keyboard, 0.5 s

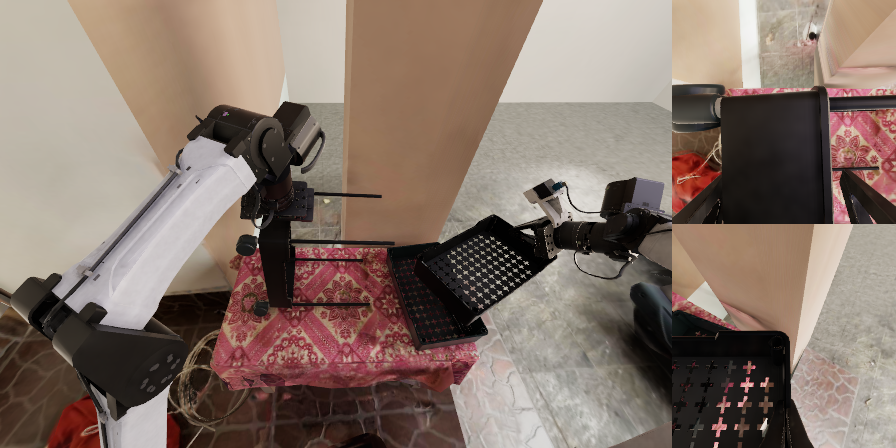R 419 452 401, -40 63 66, 86 2 51, 3. L -111 368 375, -12 89 44, 99 11 4, 81. Camera 623, 0 73 69, 100 0 0

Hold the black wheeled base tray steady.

R> x3 L> x1
